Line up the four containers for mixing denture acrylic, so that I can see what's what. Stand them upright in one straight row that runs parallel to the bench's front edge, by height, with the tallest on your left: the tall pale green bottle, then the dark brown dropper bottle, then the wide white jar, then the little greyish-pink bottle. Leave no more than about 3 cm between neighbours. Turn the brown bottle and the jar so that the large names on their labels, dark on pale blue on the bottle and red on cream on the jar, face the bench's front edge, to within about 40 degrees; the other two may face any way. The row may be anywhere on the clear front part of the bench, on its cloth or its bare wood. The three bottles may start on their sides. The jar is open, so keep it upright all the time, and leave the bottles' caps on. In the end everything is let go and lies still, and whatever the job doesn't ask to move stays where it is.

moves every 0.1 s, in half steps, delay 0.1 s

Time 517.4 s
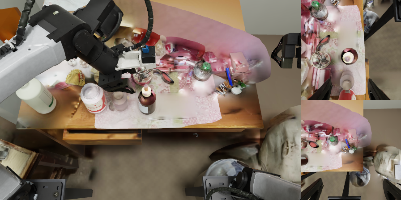C567 R583606318501588548600499499093 L492639318553584495499495400058

L499498504
L502496502
L502494502
L502494500
L502494502
L502496500
L500496500
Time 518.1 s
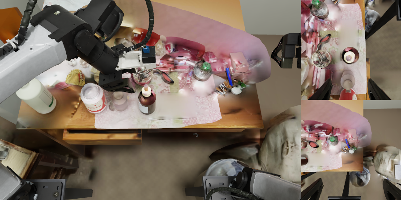C567 R583606318501588548600499499093 L492639319553585496499496400058

hold
hold
L516524498500498500500
L529544498500496500500
L531552498498494500500
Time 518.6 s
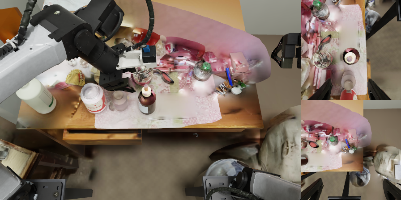C567 R583606318501588548600499499093 L493639319553585497499497400058

L529560498498494502500
L524552503498494500500
L522546503
L520540501
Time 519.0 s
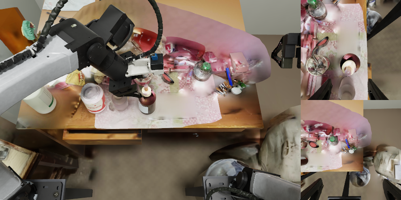C567 R583606318501588548600499499093 L498646318553584497501496400058

L516538500
L510530499
L508528499
L506528499
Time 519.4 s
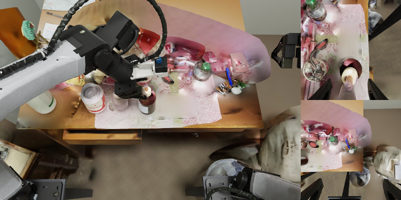C567 R583606318501588548600499499093 L501649319554584497501496400058

L507532495
L507536495
L507532495
L502526496
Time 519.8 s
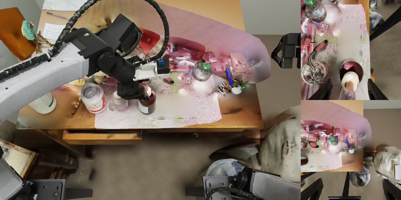C567 R583606318501588548600499499093 L502652319554584498501496400058

L499520496
L497518494498498504484
L497518494498498504484
L497518494498498504491
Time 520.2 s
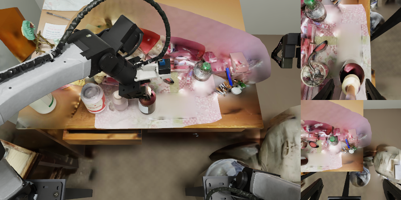C567 R583606318501588548600499499093 L503652319554584498502496400047

L497514494
L498508498
L498506500
L498506498500500502460
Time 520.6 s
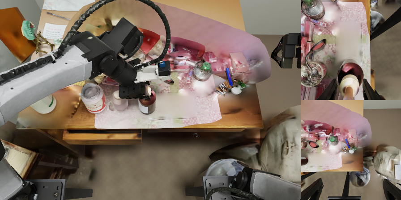C567 R583606318501588548600499499093 L502654319554584497502495400042

L498506498500500502460
L498504498500500502473
L498504498500500502473
L498504498500500502473
L498504498
L498504498
L498504498
L496504498
L496504498
L496504498
L496504498
L496504498
L498478498
L500454500500500500490
L502420514502490500490
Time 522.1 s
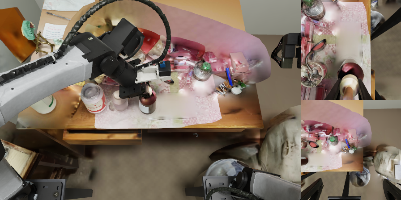C567 R583606318501588548600499499093 L502654319553585498502496400028

L508388529504480497490
L508364535509464493490
L500358528509454493490
L482370516507448495490
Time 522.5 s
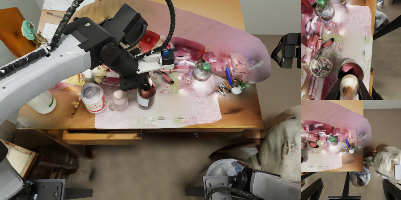C567 R583606318501588548600499499093 L502644322549587504513497401028

L467370508505444495490
L453368508509442491490
L446362509512440487490
L438368508514440486490
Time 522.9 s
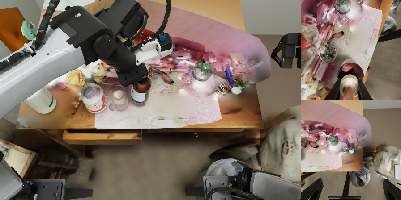C567 R583606318501588548600499499093 L498636323541590515538497408028

L432378510514438486490
L426388509514438488490
L422398508514438488490
L416406510514438488490
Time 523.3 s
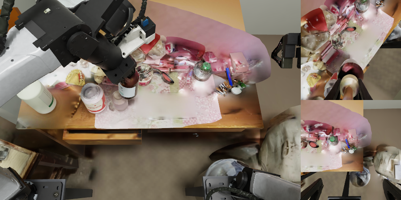C567 R583606318501588548600499499093 L489627322534590527562499422028

L410410511514436488490
L404420510514436488490
L403430506513436490490
L403440504513436492490
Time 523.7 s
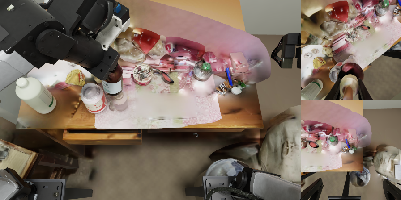C567 R583606318501588548600499499093 L477620322525590537582500442028

L403444504513436492490
L403448506515436492490
L401450506515436492490
L403454506517436492490
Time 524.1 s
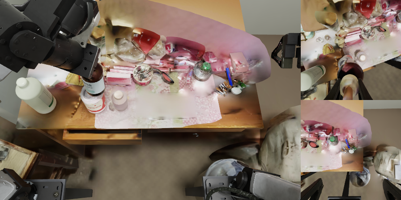C567 R583606318501588548600499499093 L465619321513590542595502468028

L403456504519436492490
L404460508521436493490
L406460512525436493490
L413468521527438491490
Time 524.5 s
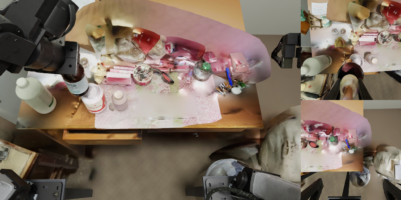C567 R583606318501588548600499499093 L453619321500589545600503496028

L418476526531438492490
L433498534531440492490
L446514542535442490490
L462508542534454490490
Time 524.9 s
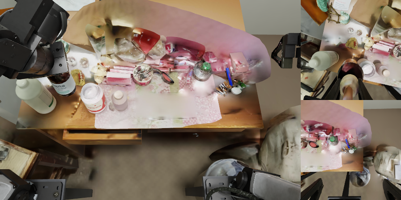C567 R583606318501588548600499499093 L443625322486588546597504523028

L472512531532462490490
L477512523530468490490
L478526513525470491490
L480506514525478493490
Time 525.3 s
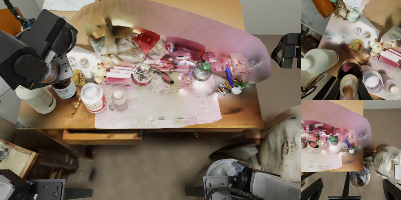C567 R583606318501588548600499499093 L439637323479587545592503538028

L485502506523482493490
L490500501523484493490
L491504493521486493490
L492492499519488494490
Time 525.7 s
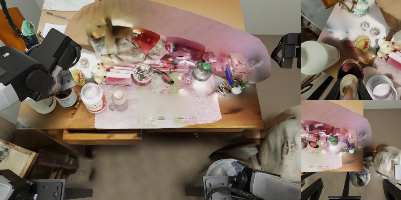C567 R583606318501588548600499499093 L438647320476587543589502545028

L495488509519492494490
L498484518521492495490
L498488518521494495490
L496486518521494497490
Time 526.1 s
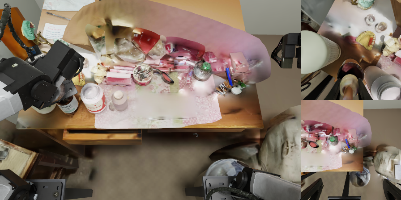C567 R583606318501588548600499499093 L437652318476588541588502547028

L497480520521496497490
L498482518519496496490
L498486516514496498490
L497492512512496498490
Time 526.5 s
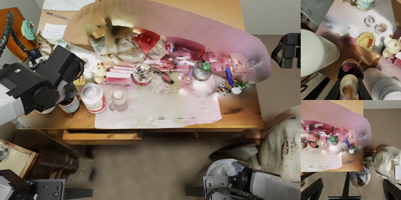C567 R583606318501588548600499499093 L437654318476586545588500548028

L497498510508498497490
L495498505506498497490
L496498503
L498496502
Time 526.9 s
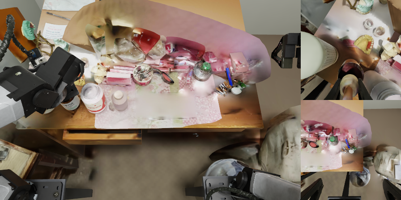C567 R583606318501588548600499499093 L437654320476584548587498549028

hold
hold
hold
hold
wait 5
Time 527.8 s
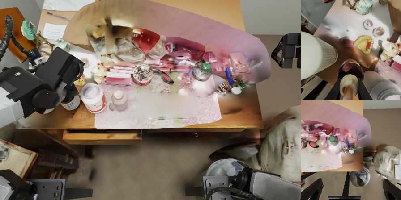C567 R583606318501588548600499499093 L437654320476584548587497549028

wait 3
L500502500
L500506500
L500506500500500500514
L500504500500500500514
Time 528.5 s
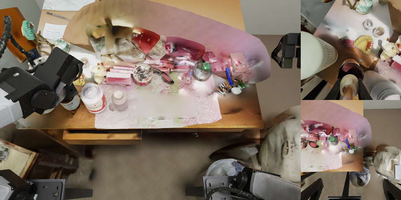C567 R583606318501588548600499499093 L437654320477584548587496549028

L502504500500500502513
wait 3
L502486496
L505470489
L508442481
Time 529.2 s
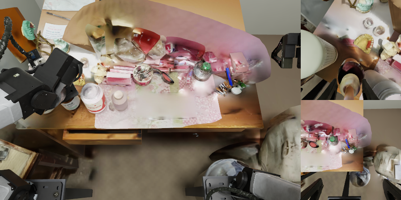C567 R583606318501588548600499499093 L437655319477585547587496549041

L509414475502500500500
L491390479498506500500
L471380478492512501500
L450392484483518504500
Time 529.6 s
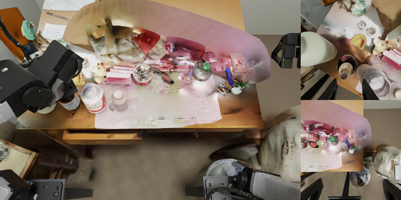C567 R583606318501588548600499499093 L440642317480585549588493547041

L436410484477524505500
L436436482473526507500
L446448481473530505500
L462460483478530501500
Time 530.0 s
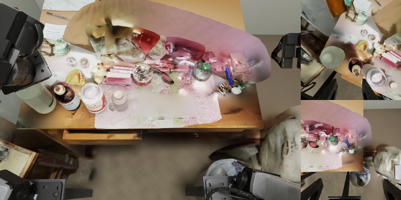C567 R583606318501588548600499499093 L430627318482587545590496543041

L471470486480528501500
L487488488484522502500
L497496490488516500500
L503500492492510499500
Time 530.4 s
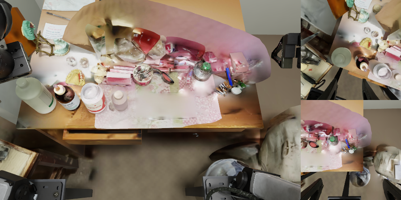C567 R583606318501588548600499499093 L425622317486590541594499534041

L502498496496506499500
hold
hold
L500496500
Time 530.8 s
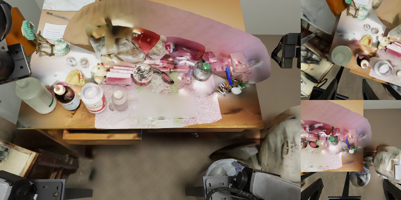C567 R583606318501588548600499499093 L425623316487591539595500531041

hold
hold
hold
hold
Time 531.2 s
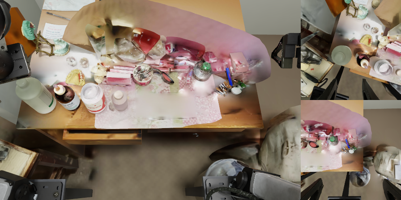C567 R583606318501588548600499499093 L425622316487591539595500531041

hold
hold
hold
hold
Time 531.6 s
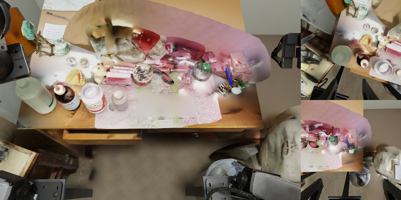C567 R583606318501588548600499499093 L425622316487591539595500531041

hold
hold
hold
hold
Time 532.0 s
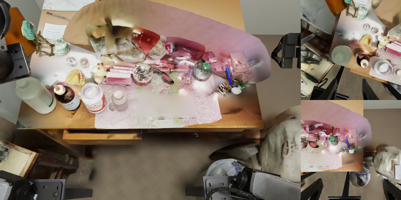C567 R583606318501588548600499499093 L425622316487591539595500531041

hold
hold
hold
hold
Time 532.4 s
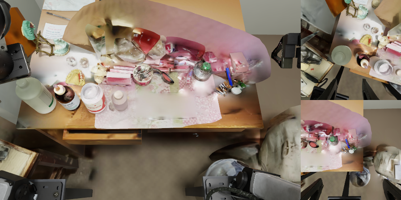C567 R583606318501588548600499499093 L425622316487591539595500531041

done
